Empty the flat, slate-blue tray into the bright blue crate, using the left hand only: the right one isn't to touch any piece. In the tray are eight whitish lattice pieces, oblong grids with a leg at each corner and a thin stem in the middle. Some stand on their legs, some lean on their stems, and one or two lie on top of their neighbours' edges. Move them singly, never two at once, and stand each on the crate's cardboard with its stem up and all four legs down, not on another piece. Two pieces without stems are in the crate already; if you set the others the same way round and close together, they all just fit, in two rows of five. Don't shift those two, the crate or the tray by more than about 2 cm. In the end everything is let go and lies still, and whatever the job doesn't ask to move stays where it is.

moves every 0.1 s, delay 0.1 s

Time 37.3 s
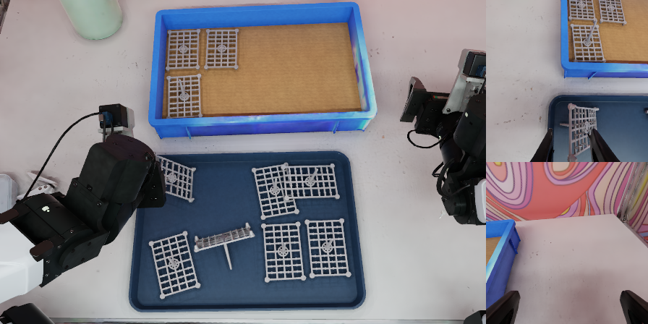C565 R579656357512530594599503486097 L455657322507570571600492499038

hold
hold
hold
hold
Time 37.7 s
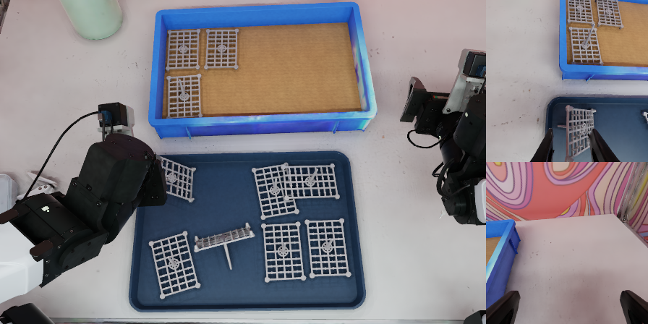C565 R579656357512530594599503486097 L456657323508569571599490499038

L500511503
L501520506
L501526509
L502524511499501500500
L503515512
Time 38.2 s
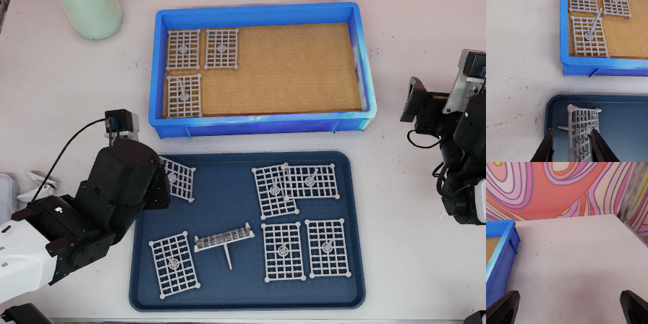C565 R579656357512530594599503486097 L456663323507571570600490500038

L504508511503502499500
L503504508503502500486
L501502505502502501486
L501500504501502502492
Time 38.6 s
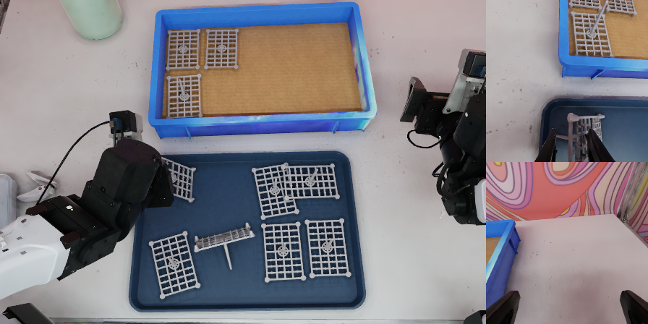C565 R579656357512530594599503486097 L457666326508570571599488500028

L500501502
L499502501
L499502501
L503499501499501502492
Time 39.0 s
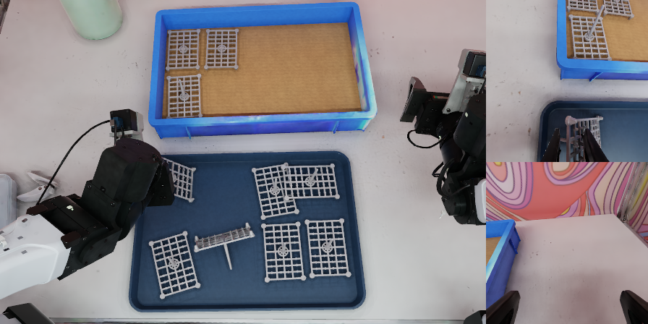C565 R579656357512530594599503486097 L457666326509570571599489499025

L507494500499501501492
L513487501500500500488
L517482500500500500492
L515483501500499500486
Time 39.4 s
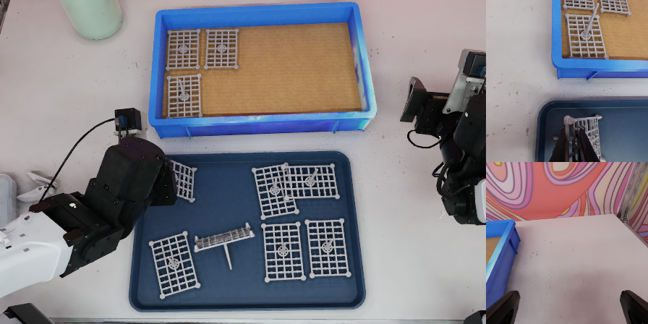C565 R579656357512530594599503486097 L460665326510570571599489497012

L507490498499497502490
L500496498498496502492
L498496499499496502492
L498484502500496501492
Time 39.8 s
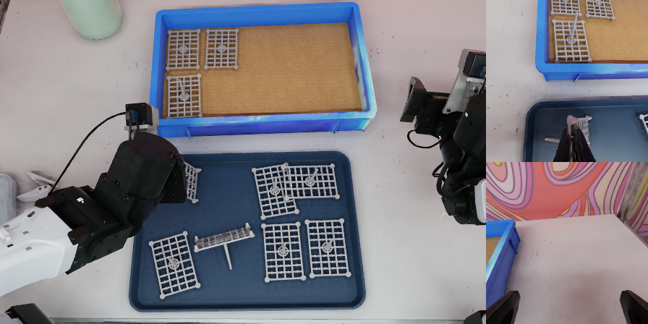C565 R579656357512530594599503486097 L463662326511570570599489495009

L499473503
L502457507502504503492
L503447509502511506492
L507447513502518509492
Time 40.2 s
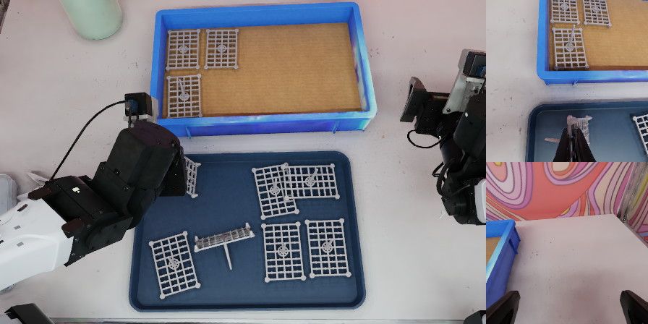C565 R579656357512530594599503486097 L464655327511570570599491494009

L509454515501522512492
L513467517500525514492
L516476519500527515492
L519485523500528515492
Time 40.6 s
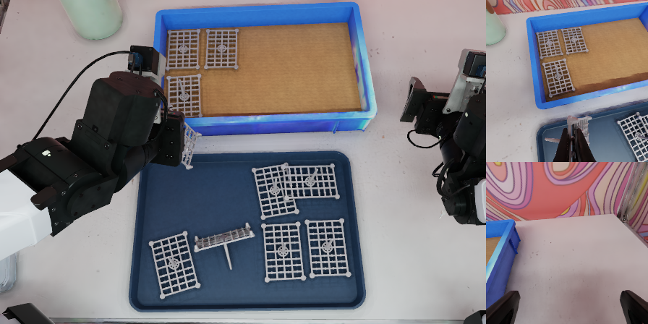C565 R579656357512530594599503486097 L467640334518568571597499476009

L521487524502528513492
L523488526504528512492
L524489527505529511492
L525490529507529510492
